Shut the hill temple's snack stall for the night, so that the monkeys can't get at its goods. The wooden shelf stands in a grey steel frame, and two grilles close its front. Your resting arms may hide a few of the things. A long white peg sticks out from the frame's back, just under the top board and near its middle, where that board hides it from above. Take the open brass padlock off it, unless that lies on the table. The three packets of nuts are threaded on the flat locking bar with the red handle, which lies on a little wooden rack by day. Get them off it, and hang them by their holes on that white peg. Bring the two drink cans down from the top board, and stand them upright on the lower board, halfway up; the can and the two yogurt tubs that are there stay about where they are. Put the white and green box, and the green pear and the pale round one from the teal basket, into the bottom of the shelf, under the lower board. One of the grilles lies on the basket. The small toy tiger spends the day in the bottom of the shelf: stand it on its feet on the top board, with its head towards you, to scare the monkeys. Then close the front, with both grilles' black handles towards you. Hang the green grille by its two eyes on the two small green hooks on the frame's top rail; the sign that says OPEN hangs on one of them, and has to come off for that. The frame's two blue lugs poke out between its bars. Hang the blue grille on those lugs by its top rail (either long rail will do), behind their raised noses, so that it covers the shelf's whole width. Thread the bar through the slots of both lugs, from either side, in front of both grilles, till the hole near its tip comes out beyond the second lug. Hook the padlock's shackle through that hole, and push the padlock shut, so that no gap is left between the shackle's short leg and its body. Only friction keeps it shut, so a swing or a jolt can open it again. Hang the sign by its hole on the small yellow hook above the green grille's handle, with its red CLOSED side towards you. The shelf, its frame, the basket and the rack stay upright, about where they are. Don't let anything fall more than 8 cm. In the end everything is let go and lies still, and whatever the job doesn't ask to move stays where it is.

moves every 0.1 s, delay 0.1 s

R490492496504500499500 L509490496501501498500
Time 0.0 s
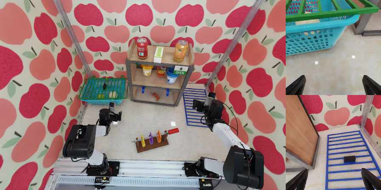C551 R604675373505541591598514488093 L448707371516550585598503480094

R480484492508501497500 L519481493503501497500
R471477488511499497500 L525468494506503496500
R468470489513498497500 L528459496509504495500
R472468490513499497500 L525459498510503495500
R481476493510500498500 L518469499507502496500
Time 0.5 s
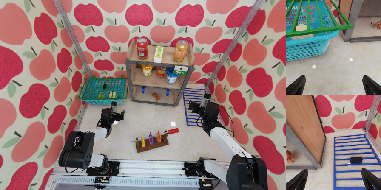C551 R594670370502534594599511494093 L456698369521544587597502475094

R480479492509500498500 L518468500507502496500
R478479490510499498500 L519464500508502495500
R471476488511497497500 L525454501511503495500
R478477490510498498500 L520456504511503495500
R479476491510499498500 L519454504511502495500
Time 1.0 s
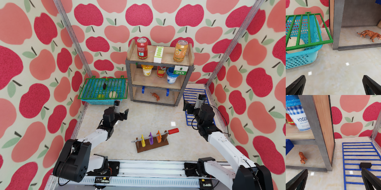C551 R582664367497523597600509501093 L465688367528536589595500470094

R477477489510499497500 L520453503511502495500
R471476487511497496500 L525449501512504495500
R479479489509498497500 L520453502511503495500
R482477490509499497500 L518453501511502495500
R481477490509498498500 L519453499511503495500
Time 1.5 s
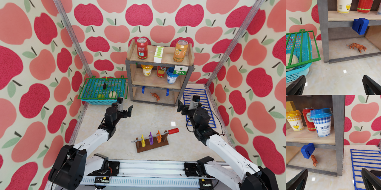C551 R570657363491514599600506508093 L474676367534525590594500465094

R475473488511497498500 L523447498512504494500
R481475490510498499500 L518452499511503495500
R483475492509499499500 L518451499511502495500
R485477493508499499500 L517453498511502495500
R484477494508499499500 L517453498511503495500
